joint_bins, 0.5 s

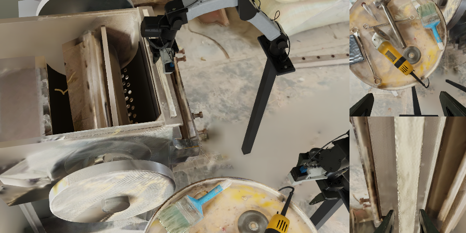R joints -2 130 121 -66 1 -91, 501 -332 119, 26 -2 -97, 97 -2 26, 35. L joints 14 76 98 -83 5 12, 275 361 322, 50 3 -87, 1 -100 -3, 92. Camera 746 690 1433, -15 -50 -85, -96 29 0

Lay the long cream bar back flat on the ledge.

128 129 130 127 128 128 99 128 128 128 128 128 128 255
